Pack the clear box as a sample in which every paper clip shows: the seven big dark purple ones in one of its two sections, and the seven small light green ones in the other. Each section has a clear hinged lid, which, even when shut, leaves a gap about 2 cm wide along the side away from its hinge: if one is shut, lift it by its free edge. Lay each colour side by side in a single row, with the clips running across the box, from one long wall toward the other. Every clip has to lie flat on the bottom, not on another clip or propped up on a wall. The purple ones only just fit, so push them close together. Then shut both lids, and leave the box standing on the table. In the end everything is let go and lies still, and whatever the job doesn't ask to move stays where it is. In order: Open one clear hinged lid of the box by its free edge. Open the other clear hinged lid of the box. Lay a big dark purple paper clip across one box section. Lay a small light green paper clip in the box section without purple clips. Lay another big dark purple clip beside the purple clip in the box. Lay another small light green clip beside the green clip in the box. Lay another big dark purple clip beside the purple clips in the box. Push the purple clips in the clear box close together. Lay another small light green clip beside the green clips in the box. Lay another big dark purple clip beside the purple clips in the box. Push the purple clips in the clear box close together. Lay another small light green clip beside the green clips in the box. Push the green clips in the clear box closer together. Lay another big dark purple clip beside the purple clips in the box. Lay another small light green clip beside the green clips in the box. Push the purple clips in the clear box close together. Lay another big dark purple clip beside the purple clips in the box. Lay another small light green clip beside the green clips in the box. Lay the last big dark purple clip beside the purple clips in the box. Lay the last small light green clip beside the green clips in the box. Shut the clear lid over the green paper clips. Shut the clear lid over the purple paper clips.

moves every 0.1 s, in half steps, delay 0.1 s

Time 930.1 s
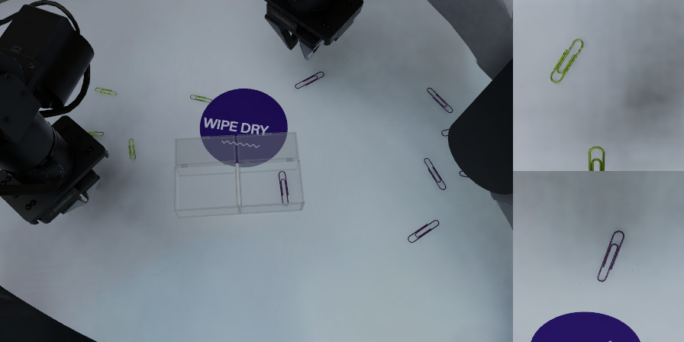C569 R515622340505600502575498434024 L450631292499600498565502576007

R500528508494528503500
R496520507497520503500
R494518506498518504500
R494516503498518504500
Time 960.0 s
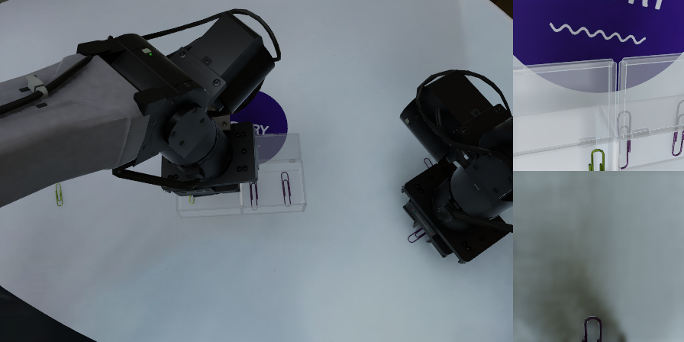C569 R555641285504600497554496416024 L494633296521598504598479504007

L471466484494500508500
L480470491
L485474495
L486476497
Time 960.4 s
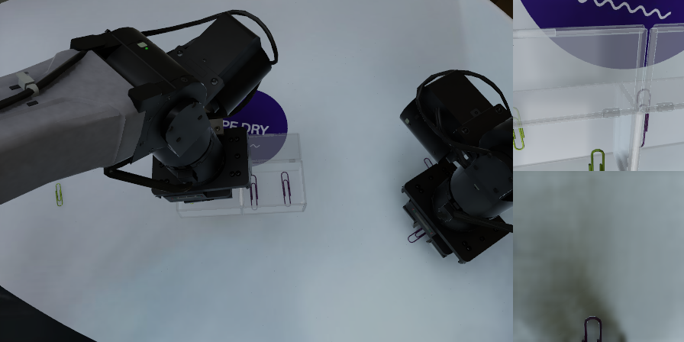C569 R555641285504600497554496416024 L492632294517598501598483504007

L486476497
L489478500
L490486501
L491496503
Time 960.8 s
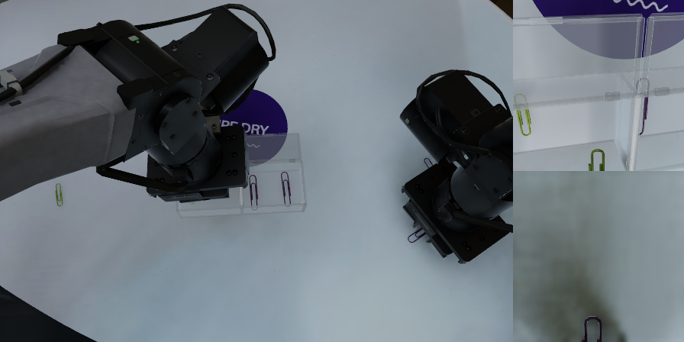C569 R555641285504600497554496416024 L491629293517598501598483504007

L493502501
L497502500
hold
hold
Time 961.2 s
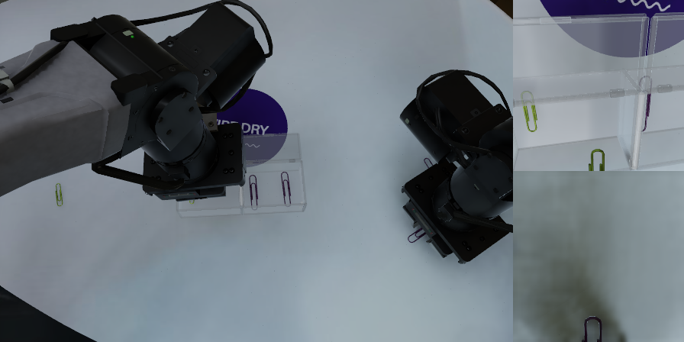C569 R555641285504600497554496416024 L490629293517599500599483504007

hold
R499504501500500500483 L500514506
R499506501500500500483 L498526510
R500506500500500500492 L500538511
R499504501 L501550507
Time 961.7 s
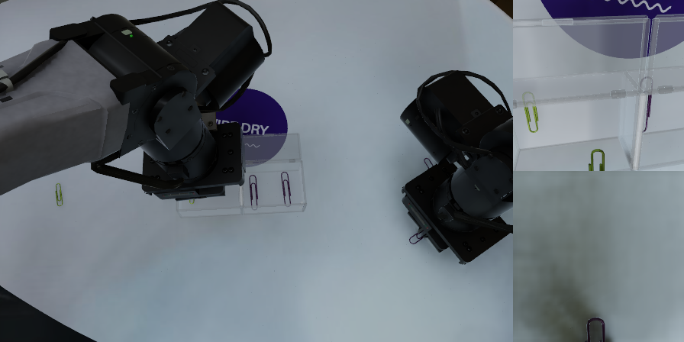C569 R555641285504600498554496416009 L490629294517599501598483504007

R499490501 L507558504
R500474500 L511564503
R499460501 L514558503
R499450501 L511550500
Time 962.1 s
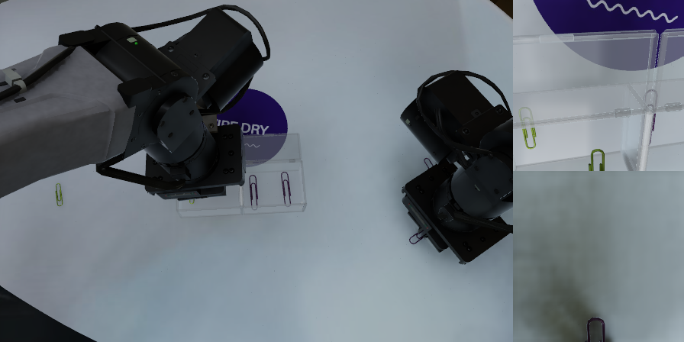C569 R555641285504600498554496416009 L490632295517598501598483504007

R499444501 L509544497
R500446500 L506542497
R503452494 L506542494
R503456492 L506542494
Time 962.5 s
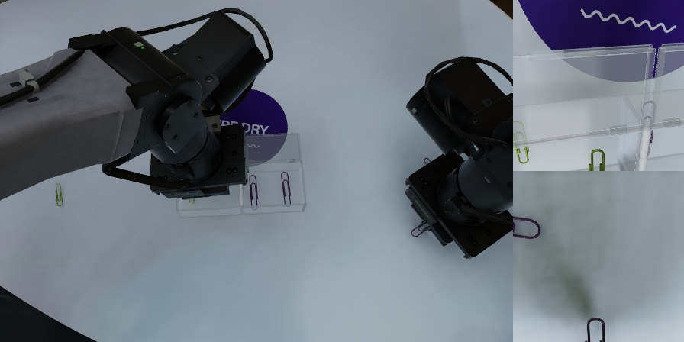C569 R554636286503600500554498416009 L491633295518598502598482504007

R504456493 L504542493497498503500
R503458494 L504542493
R502464496 L504544493
R503470494 L507544493
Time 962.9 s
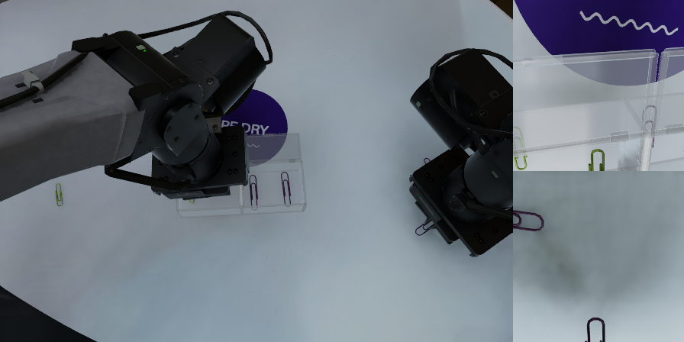C569 R554633286503600499554498416009 L491634296518598502598482504007

R502474496 L507544493496496504500
R502474496 L506542492496498504500
R500474497 L504540490496498504500
R500474497 L503536492
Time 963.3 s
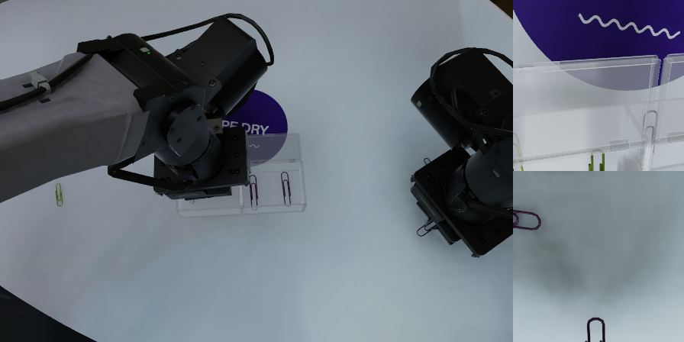C569 R555633286504600499554497416009 L491635296518598502598482504007

R500478497 L503536492
R502488496 L503536492
R503496494 L503532492
R502500496 L502518496
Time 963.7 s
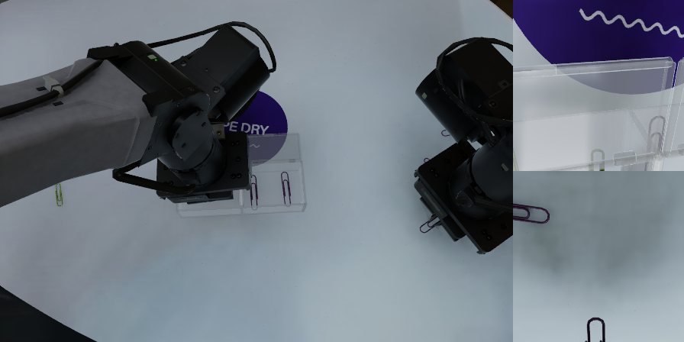C569 R555630286504600499554497416009 L492638295517599501598483505007

L501506501
hold
hold
hold
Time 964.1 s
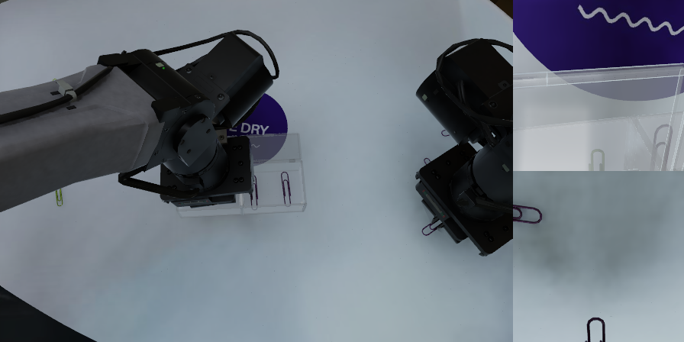C569 R555629285504600498554496416009 L492640295517599501598483505007

hold
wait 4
L499500499500500500514
L499500499500500500506
hold
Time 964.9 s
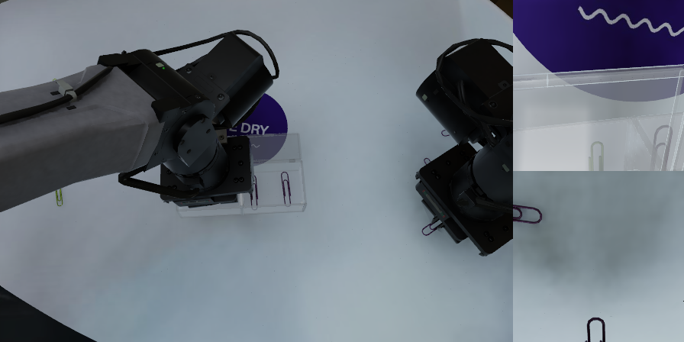C569 R555629285504600498554496416009 L492640295517599501598483505014

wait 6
L499486501
L496472501
L493442501
L490414501
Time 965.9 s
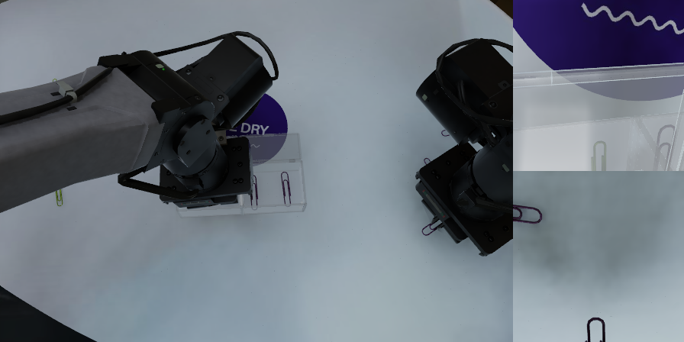C569 R555629285504600498554496416009 L492640294516599500599484505013

L491400503
L493386504
L486386500
L482412495
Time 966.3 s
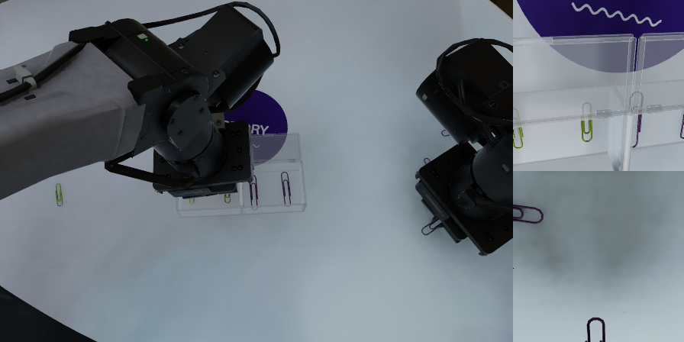C569 R555629285504600498554496416009 L492629295518598502598482505013

L470438501494484506509
L460462505490470507509
L447470517490456510505
L440472527490448510500
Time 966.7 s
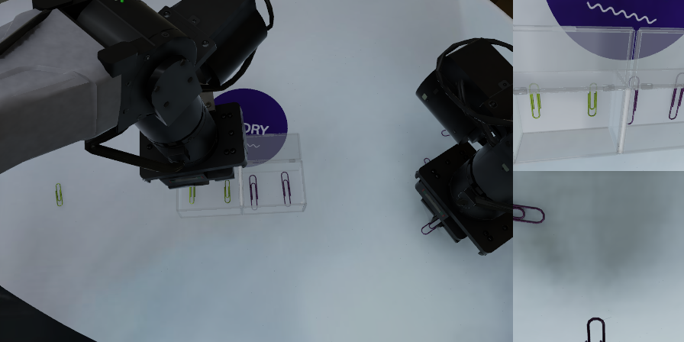C569 R555629285504600498554496416009 L489622296516599501598484512021

R484474504500496500500 L444474528493450510500
R470450506500492500500 L450478526494454508500
R459428506497488500500 L454482522494458508500
R478452488492492494500 L466484513494470506500
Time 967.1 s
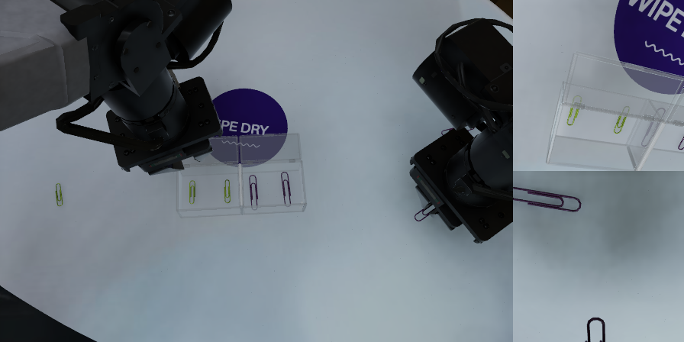C569 R550624289501600503556502417009 L482621300512599501593489535021

R474480481486492491500 L466484516496470507500
R461498479483492488500 L461484517494468508500
R442498489485490490500 L457484522494464508500
R431496497490490493500 L451488524493460510500
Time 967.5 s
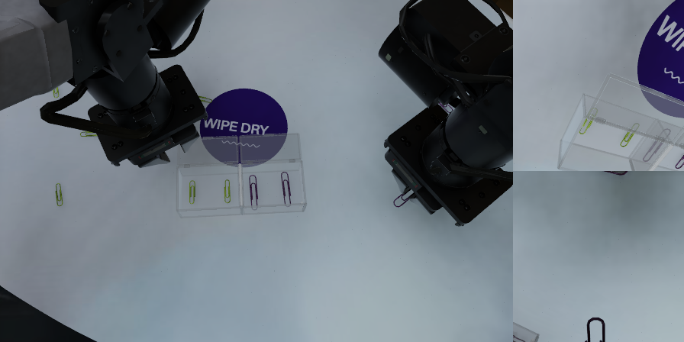C569 R542618291501600503562502421009 L478620303510600501587491548021

R431500500492490494500 L450490523493460510500
R434504497492490491500 L451492519491460511500
R435508498492490491500 L451490519493460510500
R434508500492490491500 L451490519493460510500
